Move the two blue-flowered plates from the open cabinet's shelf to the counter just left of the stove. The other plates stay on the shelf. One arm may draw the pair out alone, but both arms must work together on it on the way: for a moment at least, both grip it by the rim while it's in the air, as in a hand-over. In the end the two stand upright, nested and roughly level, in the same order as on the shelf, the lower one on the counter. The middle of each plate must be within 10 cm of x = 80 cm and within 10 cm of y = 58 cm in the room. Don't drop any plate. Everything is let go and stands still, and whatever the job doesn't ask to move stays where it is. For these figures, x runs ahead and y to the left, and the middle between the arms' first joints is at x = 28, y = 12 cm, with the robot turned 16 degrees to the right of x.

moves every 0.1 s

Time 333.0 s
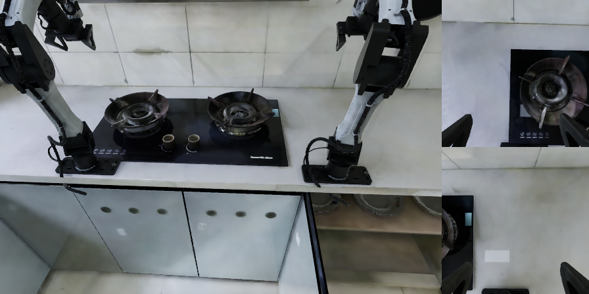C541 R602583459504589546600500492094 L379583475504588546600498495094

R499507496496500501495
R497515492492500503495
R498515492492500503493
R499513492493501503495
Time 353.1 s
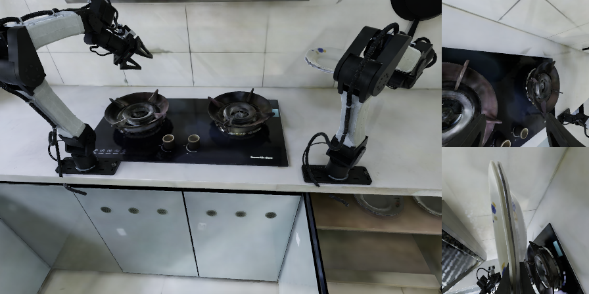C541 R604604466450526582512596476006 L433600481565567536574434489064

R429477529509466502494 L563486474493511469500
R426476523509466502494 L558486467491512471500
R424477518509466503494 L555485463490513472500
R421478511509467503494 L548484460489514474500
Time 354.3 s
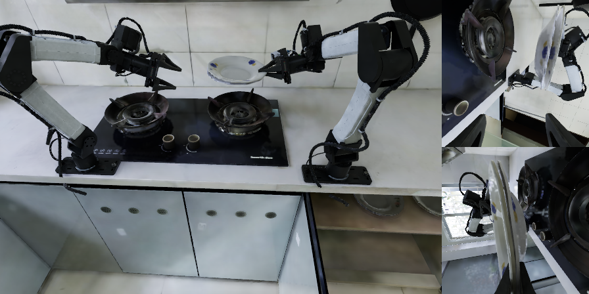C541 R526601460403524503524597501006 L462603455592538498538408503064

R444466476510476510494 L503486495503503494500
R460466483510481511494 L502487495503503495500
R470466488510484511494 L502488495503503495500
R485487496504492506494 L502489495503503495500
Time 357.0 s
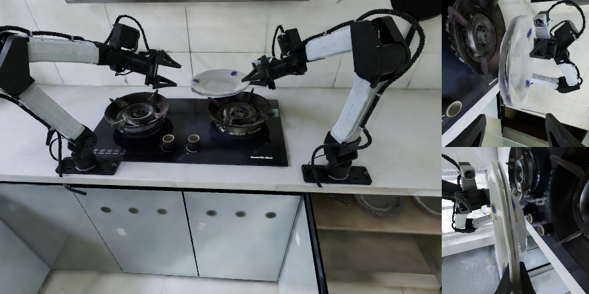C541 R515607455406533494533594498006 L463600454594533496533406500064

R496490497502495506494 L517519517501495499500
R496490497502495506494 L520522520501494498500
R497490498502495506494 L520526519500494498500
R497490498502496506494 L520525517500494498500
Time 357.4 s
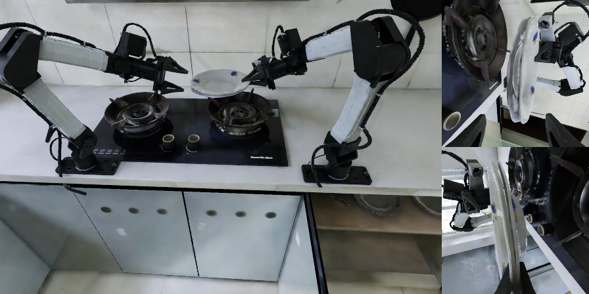C541 R515607455406532494533594497006 L469606455595531496531405500064

R497490498502495506494 L521518515500494499500
R496490497502495506494 L521513514501494500500
R496490497502495506494 L520506513501495500500
R496490497502495506494 L518504514501495500500
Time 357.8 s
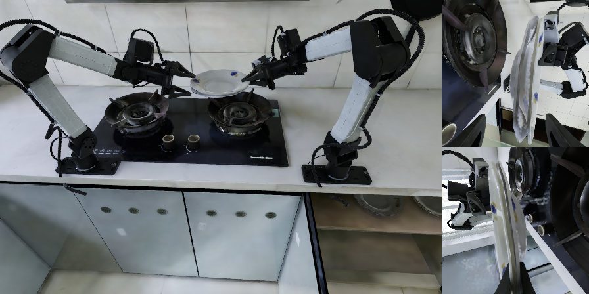C541 R515607455406532494533595498006 L474610455595530496530404501064

R497490497502496506494 L515502515501495500487
R497490498502496506494 L515500515502496500487
R497490497502496506494 L511494513503496499477
R497490497502496505494 L507490511504497498484
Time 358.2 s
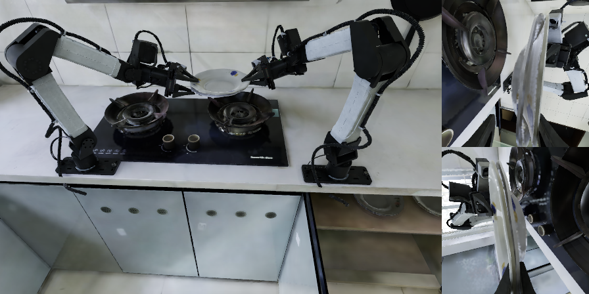C541 R515607456405532494532595498006 L477610455596529496529404501040

R497491496502495505494 L505491511503497499460
R497491497502496505494 L504492511503496499463
R497489496502495506494 L503496511501496501481
R497488495500495506492 L502496509503498500491
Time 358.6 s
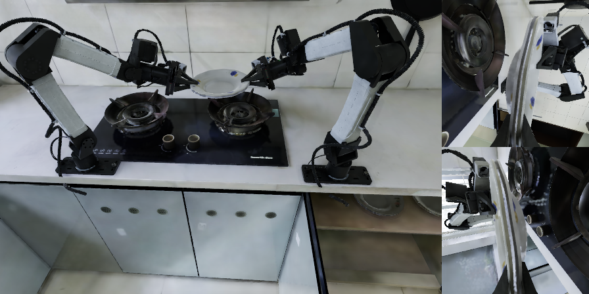C541 R515608456406533494533594499009 L477609456596528497528404502009

R497488495500495506492 L502496508504498500491
R497488495500495506492 L502496508504499500491
R498494496499496504492 L501498504503500501491
R499499496497497503492 L500500499501502501491
R499499496497497503492
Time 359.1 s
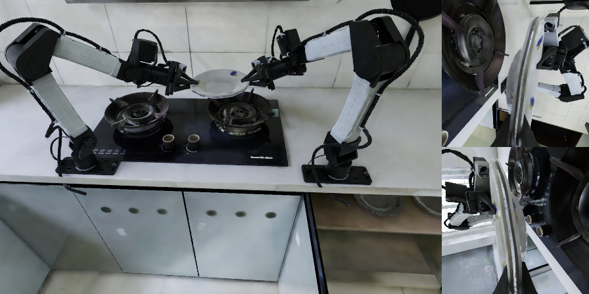C541 R515608456406533494533594500009 L477609456596529497529404503009

R498498496497497503492
R498498496497497503492 L500499500502502501491
R498498496497497503492 L500499500502502501491
R499498496497497503492 L500499500502502501491
R499498496497497503492 L500499500502502501491
R498498496497497503492 L500499500502502501491
R498498496497497503492 L500499500502502501491
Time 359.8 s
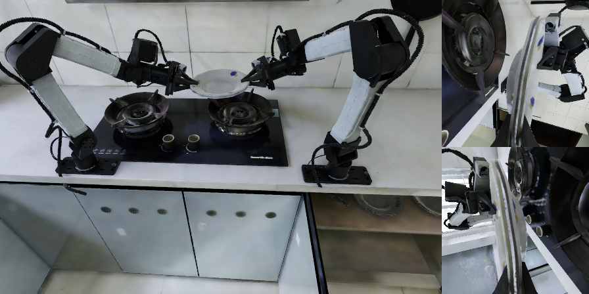C541 R515608456406533494533594500009 L477609456596529497529404504009

R499498496497497503492 L500499499502502500491
R499498496497497503492 L500499499502502500491
R499498496497497503492 L500499499502502500491
R499498496497497503492 L500499499502502500491
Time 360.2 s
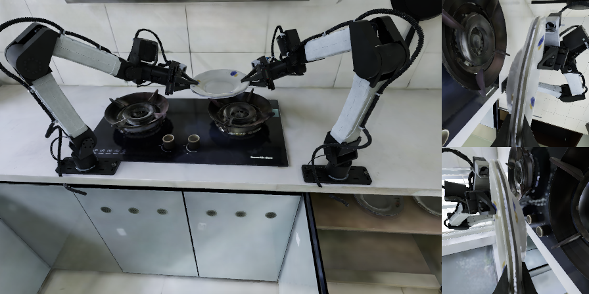C541 R515608456406533494533594500009 L477609456595530497530405504009

R499498496497497503492 L501499499502502500491
R499505496495498501540 L502492499505503497491
R500512497493500499540 L504484499507503494491
R503520499492502495534 L505476500509503492494
